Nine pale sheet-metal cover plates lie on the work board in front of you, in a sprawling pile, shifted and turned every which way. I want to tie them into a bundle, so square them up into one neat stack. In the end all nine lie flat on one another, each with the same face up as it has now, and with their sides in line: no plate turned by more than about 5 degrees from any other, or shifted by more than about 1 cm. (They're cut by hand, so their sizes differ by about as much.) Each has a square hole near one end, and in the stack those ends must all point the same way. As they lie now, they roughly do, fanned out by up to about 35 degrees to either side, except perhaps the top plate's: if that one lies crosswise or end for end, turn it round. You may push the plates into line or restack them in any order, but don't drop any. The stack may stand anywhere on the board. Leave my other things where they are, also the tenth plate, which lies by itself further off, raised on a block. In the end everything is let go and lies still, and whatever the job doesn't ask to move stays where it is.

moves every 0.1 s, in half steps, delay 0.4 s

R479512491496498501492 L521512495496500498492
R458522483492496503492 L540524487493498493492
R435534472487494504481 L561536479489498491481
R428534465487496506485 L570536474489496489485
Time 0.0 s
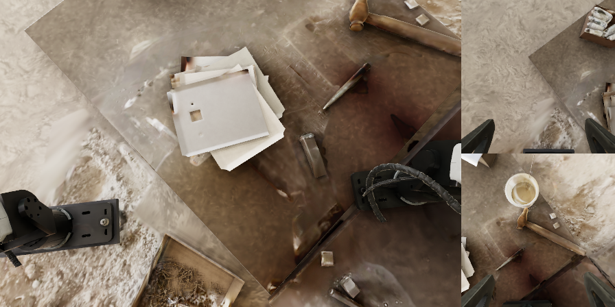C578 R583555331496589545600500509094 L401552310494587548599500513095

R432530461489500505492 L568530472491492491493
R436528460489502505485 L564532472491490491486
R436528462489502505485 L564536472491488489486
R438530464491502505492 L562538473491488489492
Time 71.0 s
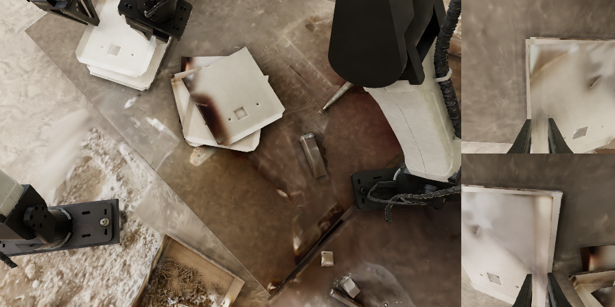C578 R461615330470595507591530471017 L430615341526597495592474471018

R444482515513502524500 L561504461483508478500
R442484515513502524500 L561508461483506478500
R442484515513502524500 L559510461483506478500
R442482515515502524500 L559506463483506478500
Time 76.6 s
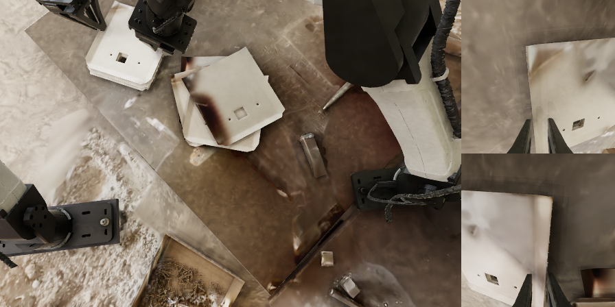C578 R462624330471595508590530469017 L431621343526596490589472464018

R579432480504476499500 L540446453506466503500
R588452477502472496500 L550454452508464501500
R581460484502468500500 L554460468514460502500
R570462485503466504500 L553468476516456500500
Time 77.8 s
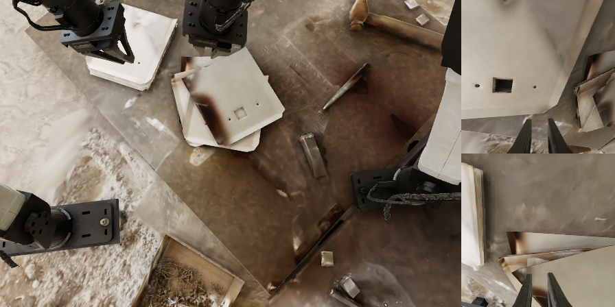C578 R488616323476597499597524496017 L451615318527596490596473493018

R562466469501462506500 L558474491518448502500
R560468469501462506500 L557474493518448502500
R562468467500462504500 L559474493518448500500
R563470465500464504500 L557474495518446500500
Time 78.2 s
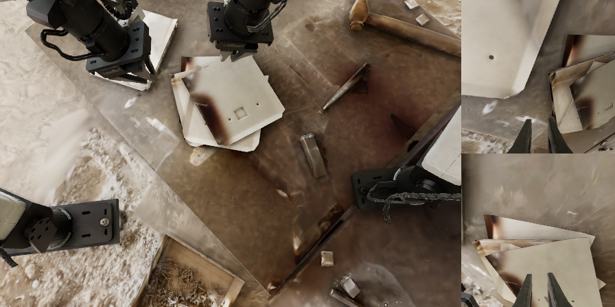C578 R498616320476597494596525512017 L463615308527596494596473508018

R561472465498466502500 L553474498520448498500
R553474464496472501500 L539472511520454498500
R547482465496476500500 L530478518521458497500
R543488465494480499500 L525482525521462497500
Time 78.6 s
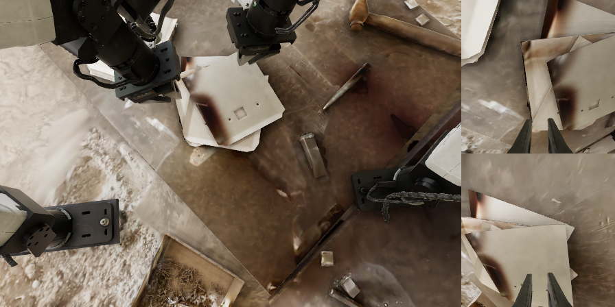C578 R506615318475596492592526528017 L474615299526597497594476522018

R541490465494482499500 L525486523521468497500
R532484472494488501500 L518482530519474494500
R523486477496492501500 L509488537519478494500
R516488482496494501500 L501496540519482496500
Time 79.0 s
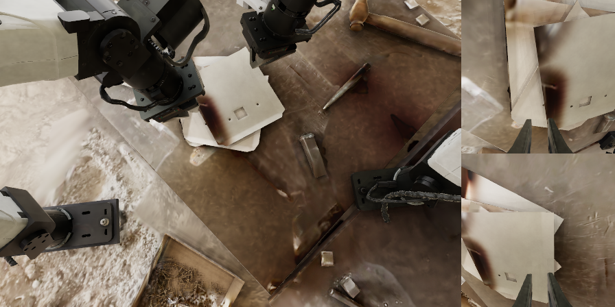C578 R511615316475596490588526540017 L481615293524597501591478535018

R514494482 L499500538519484496500
R512496485 L501502538517486496500
R510500485 L501502538517488496500
R510500487 L503504539517488496500
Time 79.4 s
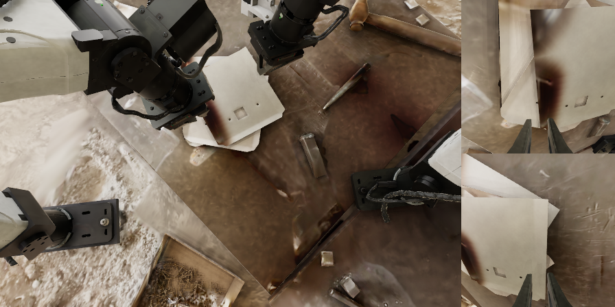C578 R514617314477597488586526544017 L484616292524597504588477541018

R510500487 L501504538516488498500
R510496487 L502500536514488498500
R510494487 L502494536514488498500
R510492487 L502492536514490498500
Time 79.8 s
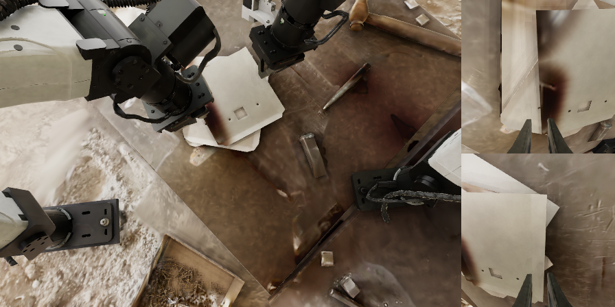C578 R515619314477597487585526545017 L484618292524597505588476542018

R512492485494500499500 L500492536514490500500
R512492483494500499500 L500492534514490500500
R512492483494500499500 L498492532512490499500
R510492487 L499494524510492499500
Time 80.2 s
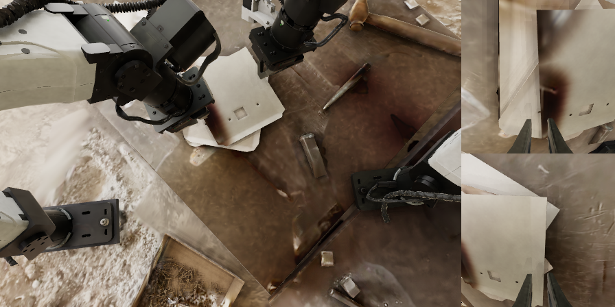C578 R515620314477597488585526545017 L484620292525597505587475542017

R507490491 L500494516506494499500
R507488493 L499494510
R507490493 L499496506
R505492493 L500496502
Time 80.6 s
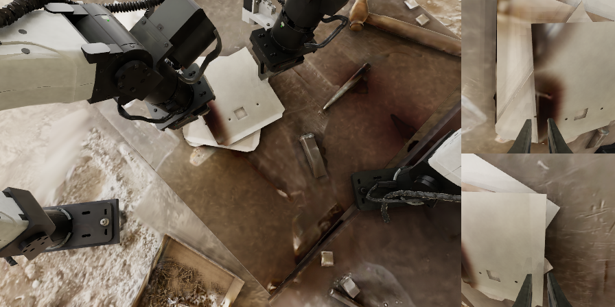C578 R515620313477596487585527545017 L485619294525596510586474543017

R505498495
R502500496
hold
hold
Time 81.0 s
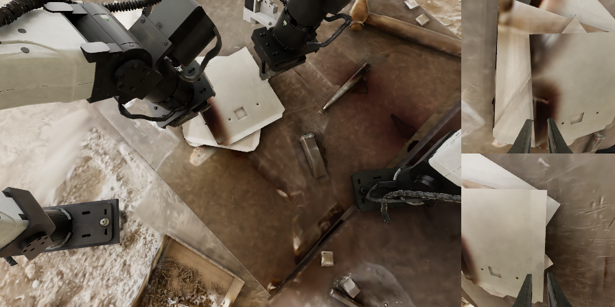C578 R515619313476596487585528545017 L484619296524596513585473544017

hold
hold
hold
hold
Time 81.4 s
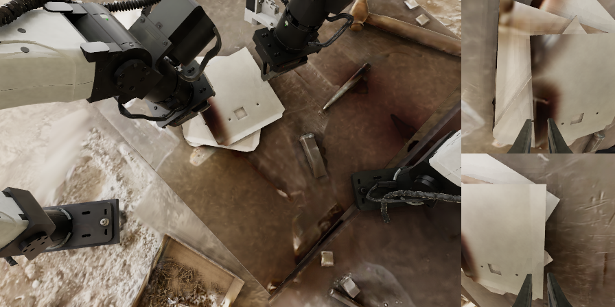C578 R516619312477596486585527545017 L484619296524596513585473544017

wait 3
R500506502 L502502502
R500512504 L502508502500502500500
R501518504500502500500 L503514504
R501518504 L503514504
R499522506 L502520502
R497524510 L500526502
R495524511 L498528500
R495520511 L494530497
R495518511 L493528495496502503500
R497518510 L491528493496502503500
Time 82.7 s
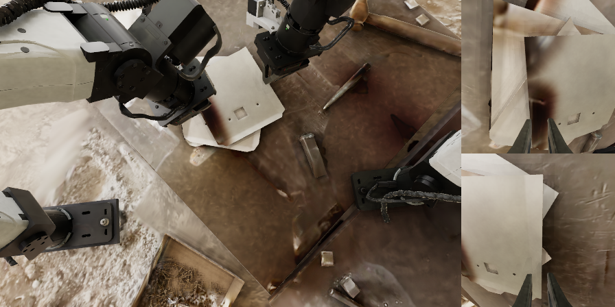C578 R517620311478596485585527544017 L485619297526596514585471544017

R497518510 L491528493495504505500
R497518508 L493526491495504505500
R499518506 L493522493496504503500
R500516504 L497512496
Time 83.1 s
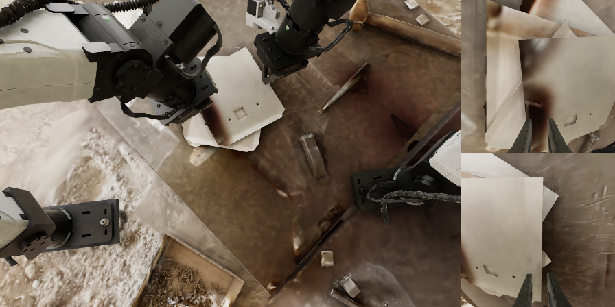C578 R517621312477596486585527545017 L486619298527595515584470544017

R500508502 L499506496
L499506496
L499506496
L496506498
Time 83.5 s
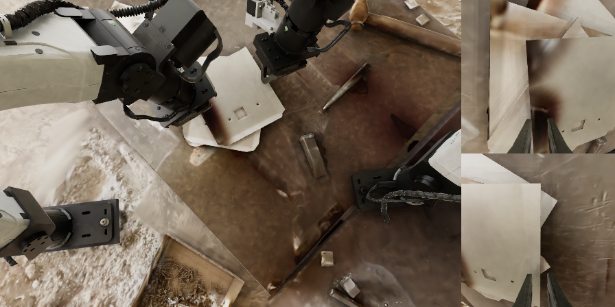C578 R516622312476596486585527544017 L485622297525596513585472544017

R494500497 L502502500
R489498495 L508498503
R481498492 L515498506
R477498491 L521498509
R473496491499498506500 L532492516505500495500
R469494490499496512500 L541488525510502485500
R457492487496492518500 L558478537517502476500
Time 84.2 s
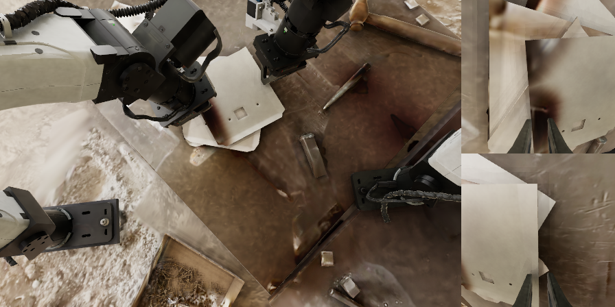C578 R516623312477596486586527544017 L485622297525596513585472543017

R444488481493490523500 L576468550524502467500
R446484481493490523500 L576462550524502467500
R446478481493492523500 L574454550524502469500
R450462484495492522500 L562440538519502474500
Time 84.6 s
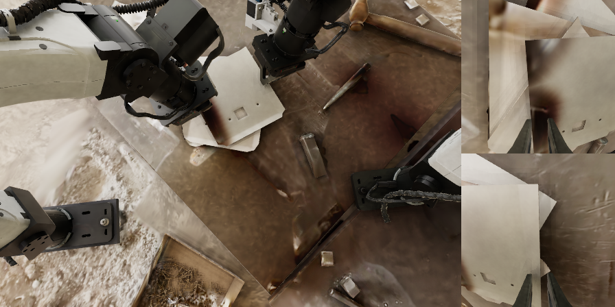C578 R516623312477596486586527543017 L485622297524596512586473544017

R458446485498492518500 L547430526512502481500
R465432494499496512500 L528422518508504487500
R466420500501498510500 L515418512505506491500
R464422500501502506500 L495424507503510494500
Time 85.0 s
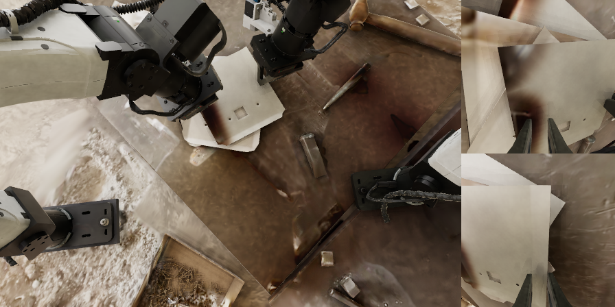C578 R514622311473595484585532543017 L489620301531594518584465542017

R467428494500506504500 L481426510502514496500
R454442498500516504500 L459440523502522496500
R439454505500522504500 L442454531502530498500
R430464513500528502500 L433464534502536500500
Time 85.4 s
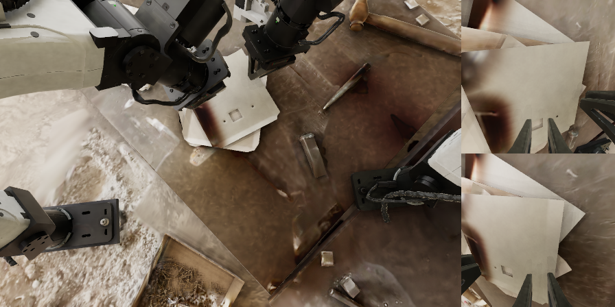C578 R509617313468593484582536544017 L493614304535592520583460539017

R423474521500532502500 L436466532502542498500
R422482525500534500500 L442468531502546498500
R426482529504536500500 L444474527502546498500
R419478536506536503500 L442484525498548500500
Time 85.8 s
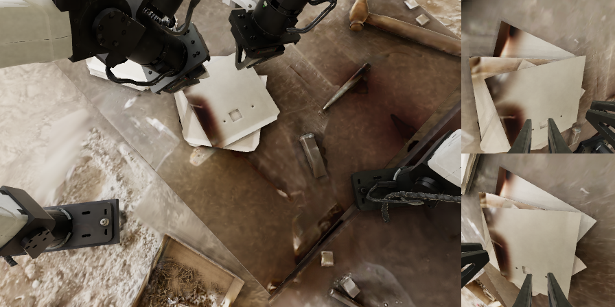C578 R502611314464592486584538538017 L484611309535592517586461534017

R412476540508538503500 L439492521494548501500
R412476541508540503500 L441490521494548499500
R410478539508542503500 L439488521494548499500
R411478537508542503500 L439486521492548497500
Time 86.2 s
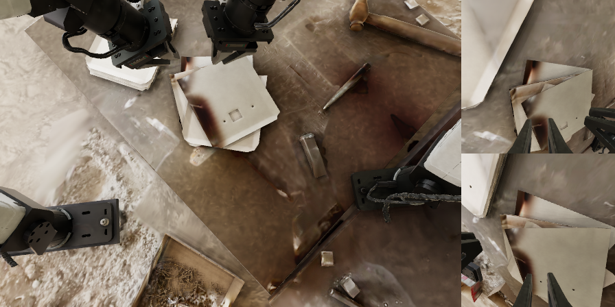C578 R492610316463592488589539524017 L471610317536592513590462519017

R413478538508542503500 L441486519492546497500
R410478539508544503500 L441486519490546497500
R410480539506546501500 L439484517488546497500
R419482536504544500500 L446484515489544495500
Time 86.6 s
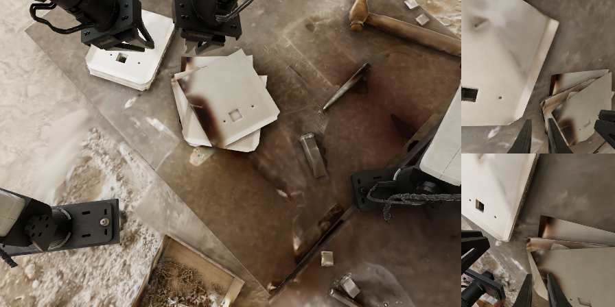C578 R479609321460592495591540508017 L459611324535593506593464503017

R432486530502542496500 L448482512489542495500
R447490524501540494500 L457482505487540494500
R455492521501536492500 L466480502487536494500
R478502511501524492500 L483490490487526494500
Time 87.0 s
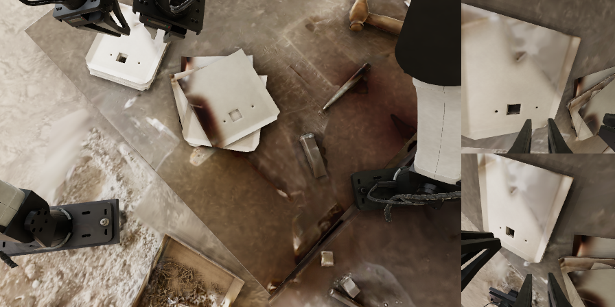C578 R464607327457590503590543491017 L447612333534594498593466486017

R497512506503516490500 L498500480486516496500
R510520499503510490500 L507508475488508497500
R506524499505506493500 L509510479488504497500
R504528499505504493500 L509514479490504499500
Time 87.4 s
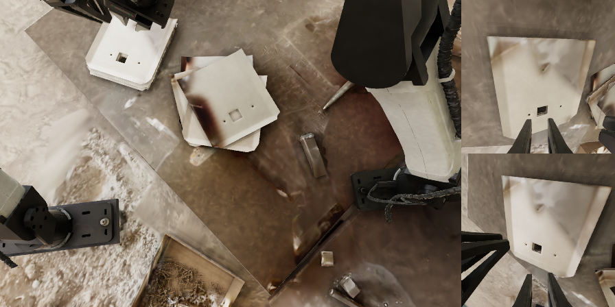C578 R453607332457590510586544476017 L438612339534594492589465471017

R500520502506504497500 L508518481490502499500
R493512505508504499500 L508520483490502499500
R493514505508504499500 L508520487492502497500
R491512507510504499500 L507520489494502497500
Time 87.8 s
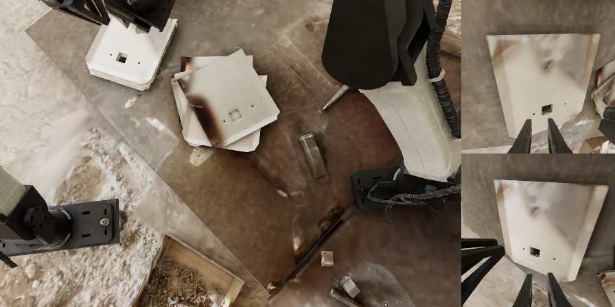C578 R454610332460591510587541472017 L437613338534593489588464468017

R493510507510504499500 L510514487494502497500
R493506505508504499500 L509508489494500497500
R494502503508504499500 L509502491494500497500
R493498505508504499500 L509500489492500497500
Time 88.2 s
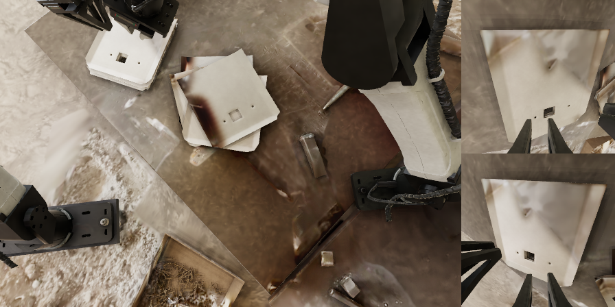C578 R454613332460591509587541472017 L437616337534593487587464468017

R494500503508502499500 L510500487492500499500
R496500503508502499500 L510500487492500497500
R494500501508502499500 L507498489492500497500
R496500500 L505498489494500497500
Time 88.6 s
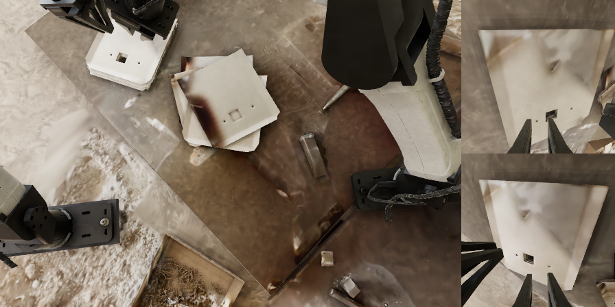C578 R454614332460591510587541471017 L437618337534593488587464467017

R496496498 L505496491494500499500
R498496500 L505494493
R502496502 L505494495
R502494502 L504494499
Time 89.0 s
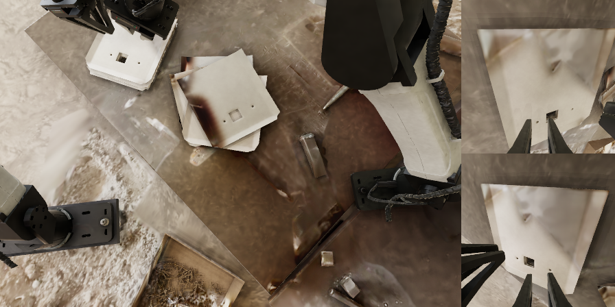C578 R454614333461591513587541472017 L437618337534593487587464468017

R500494500 L504496500
R500494500 L503496504
R500496500 L503496504
R500496500 L503496504
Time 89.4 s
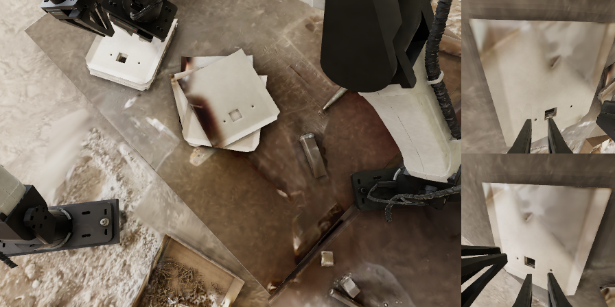C578 R453614332461591514587541472017 L437618336534593485587463469017

R500494500
R500496500
R500496500
R500496500
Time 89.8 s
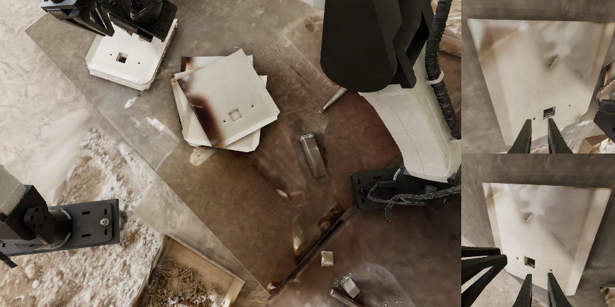C578 R453614332461591514587541472017 L438618336534593485587462469017

R500496500
R500496500
R500496500
R500496500
R500496500
R500496500
R519500494495500491500 L485494508503498504500
R536502488492502483500 L472488517507498509500
R553504482487502476500 L461484521510496515500
R563502482485504472500 L449484522510496519500
R552480486491502479500 L456472511506496517500
R541460491496498485500 L468456502504494515500
R539450493499494490500 L483454490503490510500
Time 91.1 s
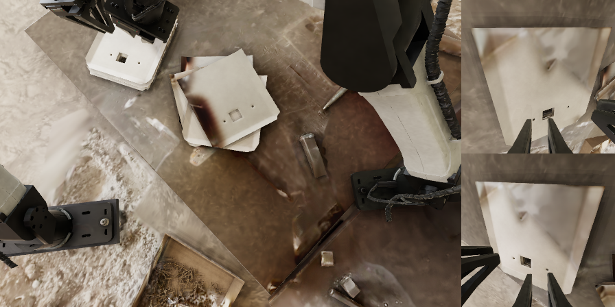C578 R455615331464593512588538471017 L438617337534593487587463468017

R539442495501490494500 L495452479503488510500
R560446489502480498500 L513458461503478508500
R578454486502472498500 L533464444505472509500
R578468486500470500500 L539476444505472507500
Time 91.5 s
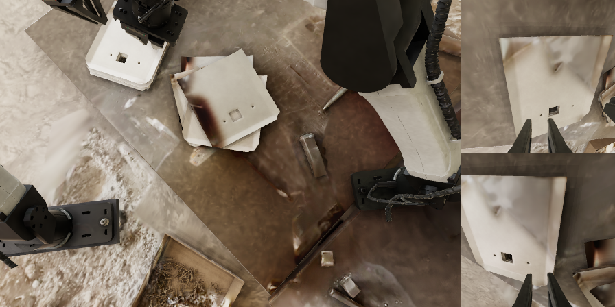C578 R460616328473596507591528470017 L435614340530595489589468468017

R564476490501466504500 L548484458509468507500
R558482485501462508500 L548490468513464506500
R553486480499464508500 L542492471513464506500
R551480480501462510500 L546490471514464504500
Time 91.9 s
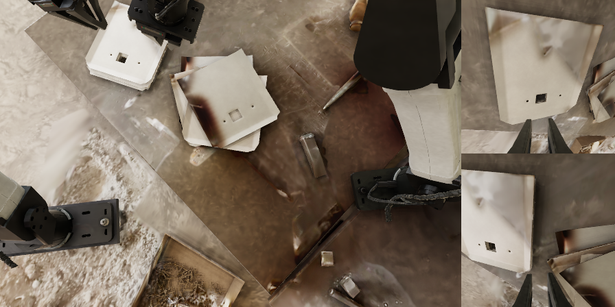C578 R470611325477597505594524476017 L439610332530595488592469478017

R551476482501460512500 L550488474516462504500
R549478482501462510500 L544490473516464504500
R551478482501462510500 L548490472516462504500
R551482480501460510500 L548492474516458504500
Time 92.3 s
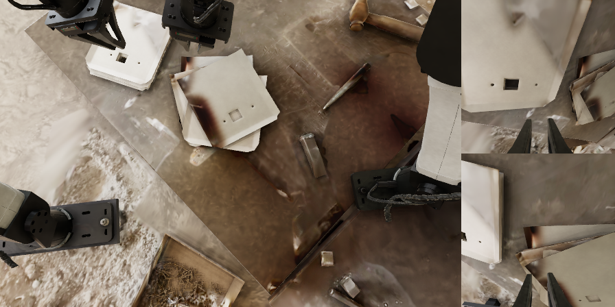C578 R482611322478598501597522489017 L448609322529595490595470491017

R549484478499462508500 L543494477516460504500
R551484478499460508500 L547492476516460504500
R553484478497460508500 L549492476516458504500
R554486474497462508500 L547492478516460502500
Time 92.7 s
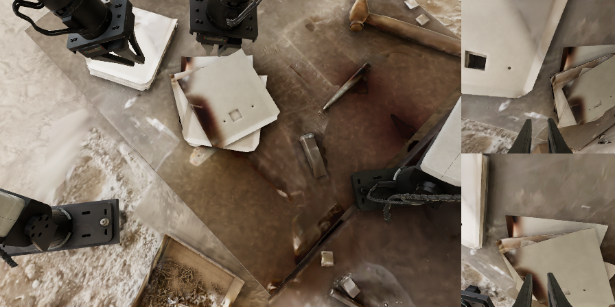C578 R492610320477597498597523504017 L458609313529596494596471505017

R554486474497462508500 L549492478516458502500
R556488469495460505500 L551492478518454502500
R552488470495460505500 L551492480518456502500
R548498470493464505500 L544500487518460500500
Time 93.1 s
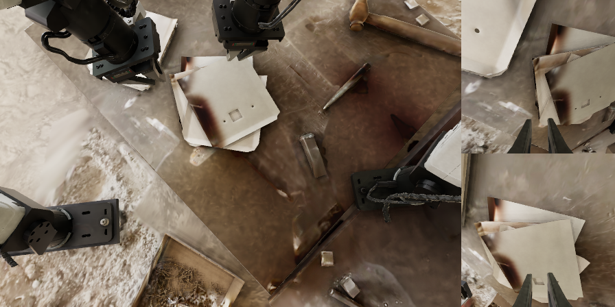C578 R501610317477597495595524519017 L468609304528596498595473518017

R544506469494468503500 L532506498518462498500
R532504472492476503500 L515506512518468498500
R517512478491484505500 L505512521518478498500
R506516485493488505500 L499518528519484496500
